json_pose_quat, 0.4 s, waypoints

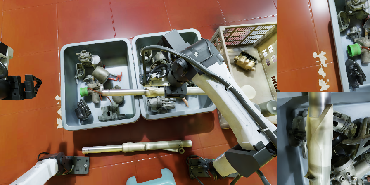R 292 -107 192, 2 12 -99, 100 4 3, 66. L 267 352 296, 48 -1 -88, -1 -100 1, 91. Camera 102 -10 784, 27 2 -96, 2 -100 -1
{"right": {"position": [0.292, -0.107, 0.192], "rotation": [0.034, -0.691, -0.720, -0.053], "gripper": 0.066}, "left": {"position": [0.267, 0.352, 0.296], "rotation": [0.004, 0.969, -0.003, 0.249], "gripper": 0.091}}

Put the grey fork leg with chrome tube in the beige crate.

{"right": {"position": [0.289, -0.103, 0.133], "rotation": [0.039, -0.695, -0.717, -0.027]}, "left": {"rotation": [0.004, 0.969, -0.004, 0.249]}}
